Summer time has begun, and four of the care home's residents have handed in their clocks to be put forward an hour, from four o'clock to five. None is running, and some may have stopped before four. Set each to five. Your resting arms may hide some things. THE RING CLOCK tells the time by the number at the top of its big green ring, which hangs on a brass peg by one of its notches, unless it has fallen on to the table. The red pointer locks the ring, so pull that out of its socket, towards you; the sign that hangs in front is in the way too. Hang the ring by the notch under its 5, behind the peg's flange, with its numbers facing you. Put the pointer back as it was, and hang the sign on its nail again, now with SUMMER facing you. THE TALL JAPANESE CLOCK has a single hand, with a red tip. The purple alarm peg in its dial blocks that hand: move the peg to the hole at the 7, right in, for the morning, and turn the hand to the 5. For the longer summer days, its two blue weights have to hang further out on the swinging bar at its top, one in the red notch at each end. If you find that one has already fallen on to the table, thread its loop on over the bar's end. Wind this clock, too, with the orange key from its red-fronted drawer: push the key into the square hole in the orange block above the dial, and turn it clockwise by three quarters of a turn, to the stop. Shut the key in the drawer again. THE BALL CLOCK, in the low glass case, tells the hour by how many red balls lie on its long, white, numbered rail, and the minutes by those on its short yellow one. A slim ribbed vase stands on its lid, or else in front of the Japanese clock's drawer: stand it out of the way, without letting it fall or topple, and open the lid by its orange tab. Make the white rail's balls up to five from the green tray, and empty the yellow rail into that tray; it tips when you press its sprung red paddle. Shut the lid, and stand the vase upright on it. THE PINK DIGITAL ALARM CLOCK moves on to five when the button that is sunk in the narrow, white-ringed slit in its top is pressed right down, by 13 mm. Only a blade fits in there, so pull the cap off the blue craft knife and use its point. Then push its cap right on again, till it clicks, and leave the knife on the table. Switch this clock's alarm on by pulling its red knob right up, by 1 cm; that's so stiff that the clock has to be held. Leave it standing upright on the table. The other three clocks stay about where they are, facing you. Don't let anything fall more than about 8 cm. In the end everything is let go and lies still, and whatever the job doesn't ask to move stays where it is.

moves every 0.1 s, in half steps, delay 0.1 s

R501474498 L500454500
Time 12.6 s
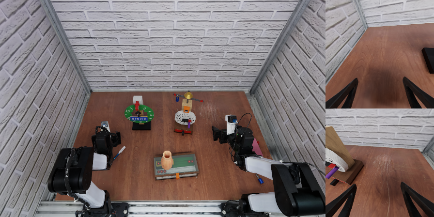C552 R577695373479538590598502522095 L422709369472548583596514524094

R502446497 L500408500
R508434486496500499500 L509384495500504500500
R514430483496500499500 L517392488498508499500
R515462478490500497500 L521454473484510498500
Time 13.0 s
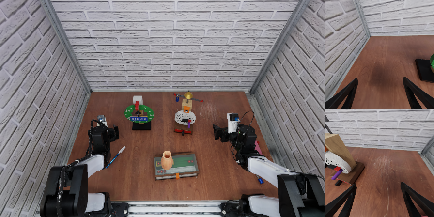C552 R578685372480536591598502521095 L422688371472539588596513525094

R522480459481498495500 L535496459476518499495
R529478444474498495500 L550502453476524499495
R534460435475496493500 L561490449481530498500
R532452431475496493500 L570482446486536499495
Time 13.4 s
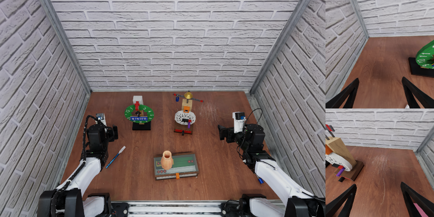C552 R583679365482543589598501519095 L427685364479546586598513517090

R528464425469494494500 L573486443486538499495
R528478420465492496500 L576492443486540499500
R527478417465492496500 L578494439486540499495
R524476415465492496500 L579494438486542499495
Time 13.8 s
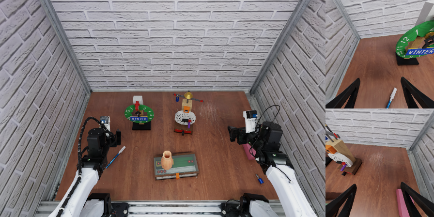C552 R591671356485553584598500517095 L437681356495548587599512500083

R518472415468490495500 L577492438486540499500
R507484437476490499500 L575488437486540499495
R493500457482490501500 L576484435487542500495
R484510472488488503500 L574484436488540499500
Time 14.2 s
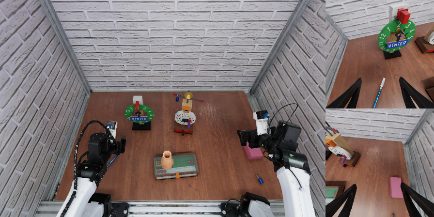C552 R595667348486562577598499518095 L448679348512552585597510480077

R485504483493492502500 L573484433488540499500
R490494490499494502500 L573484433488540499500
R494490495 L569484435490538500500
R494488498 L569482435490538500495
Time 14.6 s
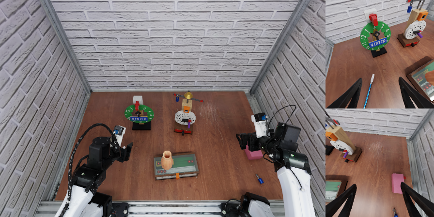C552 R594668345484565574598501521095 L459676339529554579592508461077

R497488500 L568480434490536500495
R498492499 L564480435490534500500
R500496500 L562478434491532498500
L558476436491530498500
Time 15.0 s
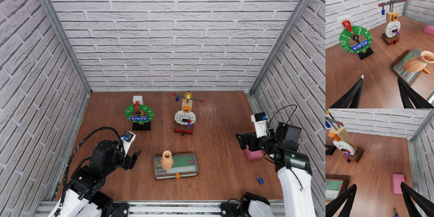C552 R593667345483564575598501522095 L471673329546556569581506442072

L555476439491528498500
L553476442492528497500
L549480447491524498500
L544484453493522499500
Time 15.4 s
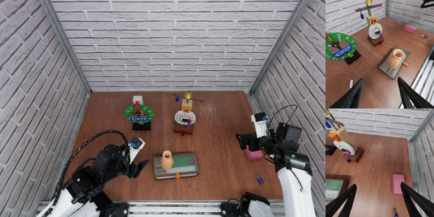C552 R593667345483564575598501522095 L481669319559557557568503427072

L534484463493516499500
L528488474496512499500
L525490481496508499500
L521492486497506500500
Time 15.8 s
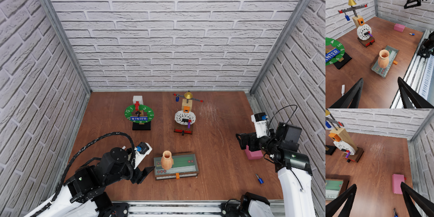C552 R593667345483564575598501522095 L487669314564559549561500421072

L517492498
L515492504
L515492510
L518492509
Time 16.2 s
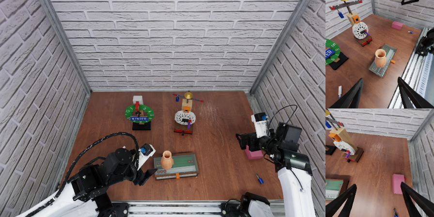C552 R593667345483564575598501522095 L489670313564561547560500420072

L520496510504500495500
L518498509
L512500507
L508502503
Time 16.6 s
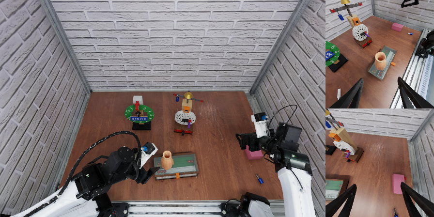C552 R593667345483564575598501522095 L491669315565559548560500420072

L504502501
L504502501
L503502500
L503504500
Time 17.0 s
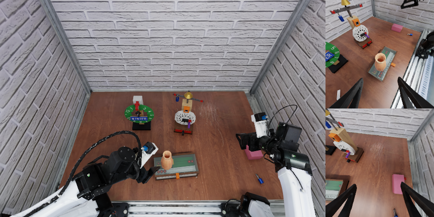C552 R593667345483564575598501522095 L492669315565558549560500420072

L503504500
hold
hold
hold
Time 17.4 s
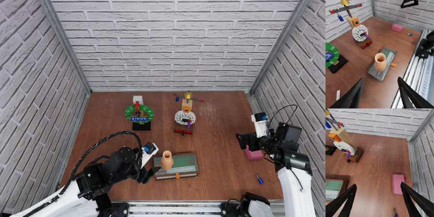C552 R593667345483564575598501522095 L492669315565558548560500420072

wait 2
L512514507
L523528516
L534538524
L539536528
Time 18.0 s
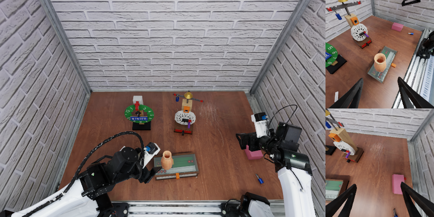C552 R593667345483564575598501522095 L494675317564561547560500420072

L541524529502502494500
L541516529503502492500
L530504524505502491500
L530500521506502492500
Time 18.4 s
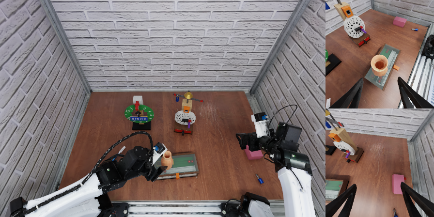C552 R593667345483564575598501522095 L500682320563562547560500420072

L527500521506502492500
L525504520504502495500
L520506516
L517502514
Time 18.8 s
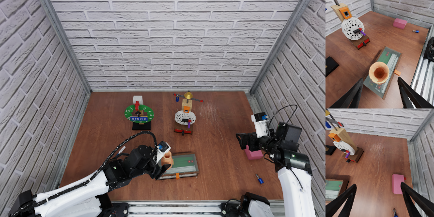C552 R593667345483564575598501522095 L504683323564561547560500420072

L516502512
L514504514
L513506513
L510504510
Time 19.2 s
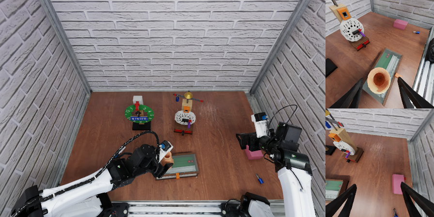C552 R593667345483564575598501522095 L506685324564560548560500420072

L507502508
L507500508
L505500507
L502500504
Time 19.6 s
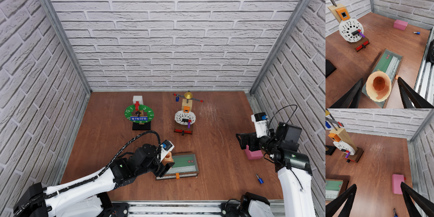C552 R593667345483564575598501522095 L507685325565560548560500420072

hold
hold
L499500502500502500495
L499498502500502500495
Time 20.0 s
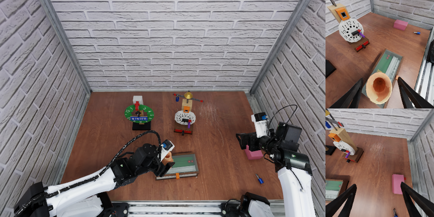C552 R593667345483564575598501522095 L507685326565560548559500420070

L500500500500500500490
L500498500500500500490
L501500498500500500490
L501500498500500500490
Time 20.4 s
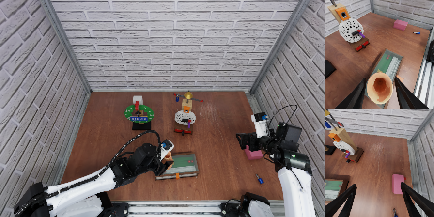C552 R593667345483564575598501522095 L507685326565560547559500419057

L500500500500500500490
L500498500500500500490
L500500500500500500490
L501500498500500500490
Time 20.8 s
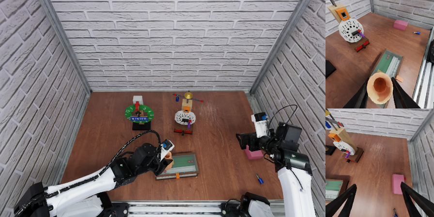C552 R593667345483564575598501522095 L507685326565559548559500419042

L500500500500500500490
L500500500500500500495
L499500502500500500495
L500500500500500500495
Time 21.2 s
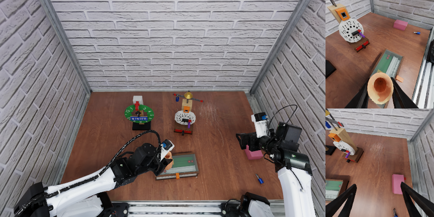C552 R593667345483564575598501522095 L507685326565560548559500419041

L500500500500500500505
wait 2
L499476502
L499454502
L488446506500494500500
L479440511502490497500
L453448521504480495500
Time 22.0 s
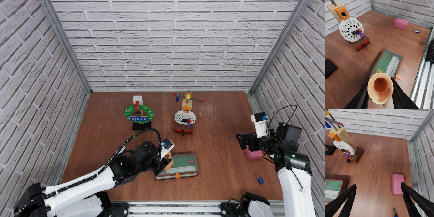C552 R593667345483564575598501522095 L506682325563562547560500420041

L430458531504472495500
L424466535504468495500
L419472535504466495500
L417480534502464497500
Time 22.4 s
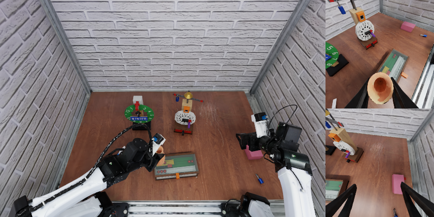C552 R593667345483564575598501522095 L495677330557560556570500428041

L409488535500462497500
L436492523498472499500
L436494523498472499500
L431492522500472497500
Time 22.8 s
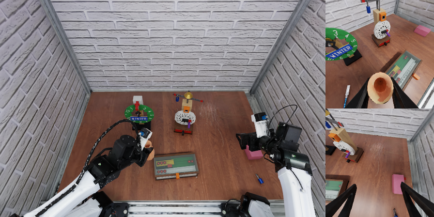C552 R593667345483564575598501522095 L483677334547560564580501440041

L415488530502466497500
L438488520502476497500
L442492518501478498500
L437496522501476498500
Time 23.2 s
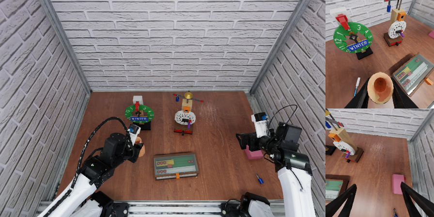C552 R593667345483564575598501522095 L472676339537560571589500454041

L419496528501470498500
L444494519504478498500
L448496518504482498500
L444500519504480498500
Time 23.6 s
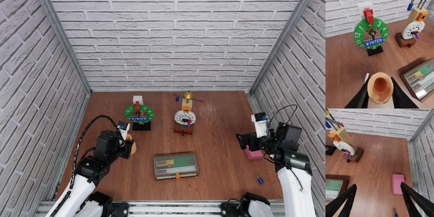C552 R593667345483564575598501522095 L461677342526561575595500467041

L424500529504472498500
L446494524506480499500
L449496526508482499500
L445500531508480499500
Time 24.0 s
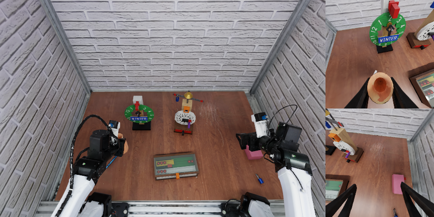C552 R593667345483564575598501522095 L450679345515563577598500481041

L426506539508474499500
L446498534510480500500
L447494535513482500500
L442494535513480500500
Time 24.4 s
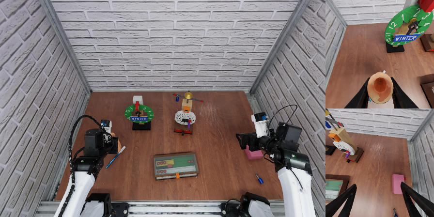C552 R593667345483564575598501522095 L439684348504564577600500495041

L424498542513472500500
L442496535512478501500
L443494537514480501500
L433492539514476501500
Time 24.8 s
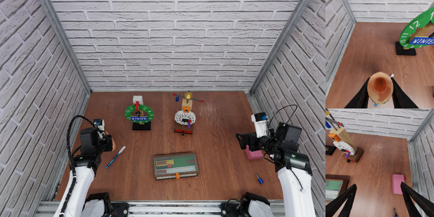C552 R593667345483564575598501522095 L430687352495564577600499507041

L415496543513468503500
L434492535513476503500
L444492532515478504500
L445492531515478504500
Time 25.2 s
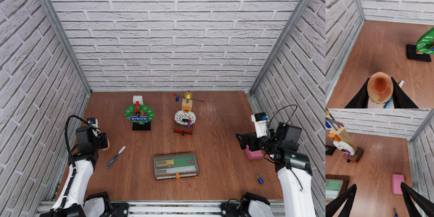C552 R593667345483564575598501522095 L420690355486564575598500519041

L453510527513480503500
L465518521512486501500
L478512515512490501500
L485502516513492503500
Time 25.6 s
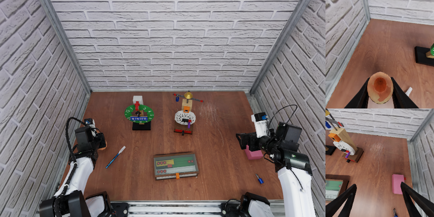C552 R593667345483564575598501522095 L415697357481565574597500525041

L486496517516494502500
L488496516513494503500
L489498514512494501500
L489492514512494501500
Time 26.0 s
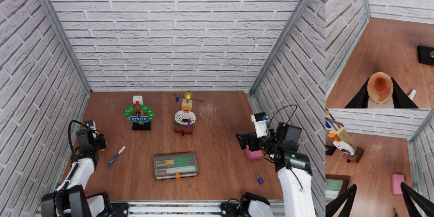C552 R593667345483564575598501522095 L415699358481563575597500525041

L490498510509494502500
L489504507507494501500
L491508505506494499500
L493508502504494501500
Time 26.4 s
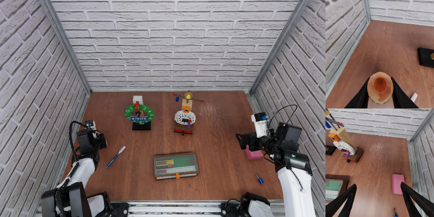C552 R593667345483564575598501522095 L415699359480560577597500525041

L493508499
L492508497
L492508497
L495508496
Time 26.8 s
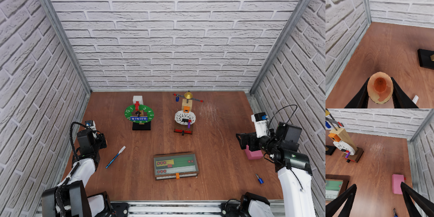C552 R593667345483564575598501522095 L414699359480559578597500525041

L494508495
L495508496
L495508496
L498508496
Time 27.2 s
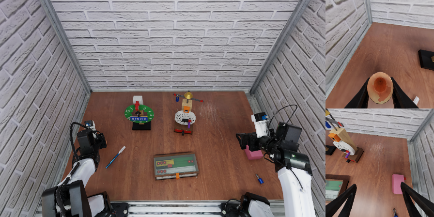C552 R593667345483564575598501522095 L414699360478558578596500527041

L499508494
L499508494
L499508494
L501508496
L501508496
L501508496
L501508496
L501506496
R477508484497500500488 L501506496496500499532
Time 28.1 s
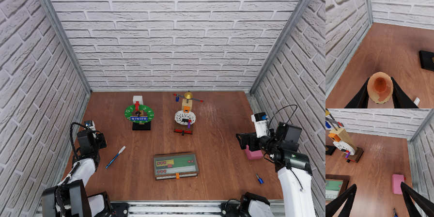C552 R593667345483564575598501522095 L414699360478558578596500528041

R452518467496502499488 L501506496496500499532
R432526454493504499493 L501500498498502499519
R432536447490508500488 L501484508506502499500
R445544447487516500488 L500480513510502500500
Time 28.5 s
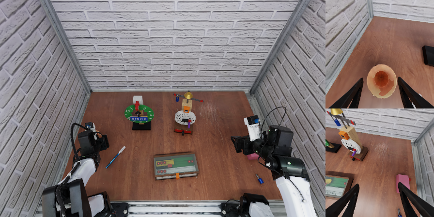C552 R581667340479563575596499528078 L414702357477563575596500529072

R454548448487520500493 L500480513509502502500
R458550449486524499487 L500480513509502502500
R463544453486528499488 L499480512507502501500
R465540454488530499494 L500482510507502501500
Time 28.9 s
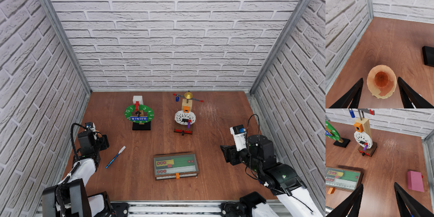C552 R567672331476566571595501531060 L413702358477562575596500529072

R469540458491532495488 L506466489507502501500
R471542459492532494488 L512448469
R473542463495532493493 L518438448
R472534465497532495492 L522454446494506498500
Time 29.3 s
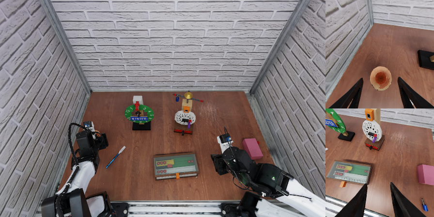C552 R556678322479571567596501529049 L414692356476554581596500528072

R469528465500532497493 L528476451484512495500
R463520466500528500500 L532486459481516495500
R458512467503526502493 L539482467480524497500
R455510467503524502493 L545474472481530498500
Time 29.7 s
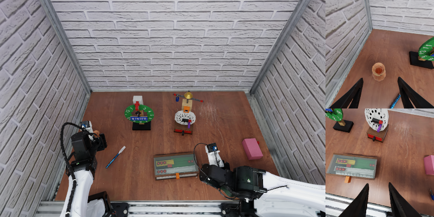C552 R546685315486576564597498524039 L418684350481555581597500522072

R450510466505522504495 L549468477484536498500
R450512466503520502500 L551466477484538498500
R449512465503518502500 L554466476484540498500
R449512465502516501500 L557464476484540498500
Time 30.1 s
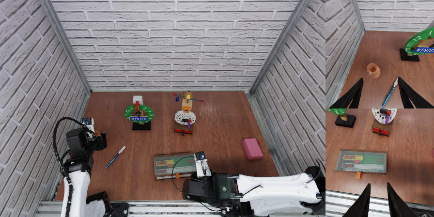C552 R534689307489577562598499519035 L424675349494558582600501506072

R449512465503514500500 L557464476484540498500
R455514467504512498500 L553470475484538498500
R464512472502510497500 L549480477484536498500
R475510477504508495500 L545488479485530496500
